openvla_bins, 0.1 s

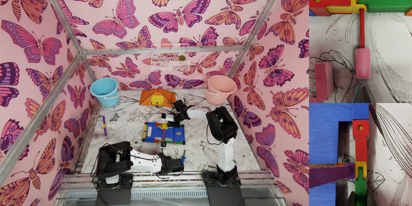R 107 164 963, -52 51 69, 8 -77 63, 14. L 53 353 811, 6 14 99, 100 5 -7, 0. Camera 872, -2 -63 -78

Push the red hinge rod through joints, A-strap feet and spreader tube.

128 128 128 128 128 128 23 128 128 128 128 128 128 0
